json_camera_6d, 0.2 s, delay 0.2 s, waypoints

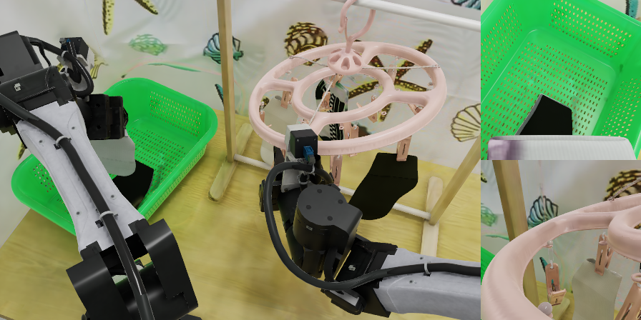R 65 -15 693, -16 -76 63, 99 -11 12, 12. L -231 -69 736, 13 -8 99, 99 -2 -13, 79. Camera 780, 1 -63 -77
{"right": {"position": [0.065, -0.015, 0.693], "rotation": [0.021, -0.641, -0.768, 0.988, -0.106, 0.116], "gripper": 0.012}, "left": {"position": [-0.231, -0.069, 0.736], "rotation": [-0.031, -0.996, -0.080, 0.991, -0.020, -0.131], "gripper": 0.079}}

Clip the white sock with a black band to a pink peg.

{"right": {"position": [0.063, -0.026, 0.683], "rotation": [0.037, -0.619, -0.785, 0.990, -0.085, 0.114], "gripper": 0.008}, "left": {"position": [-0.178, -0.073, 0.721], "rotation": [0.025, -0.967, -0.252, 0.954, 0.098, -0.282], "gripper": 0.073}}
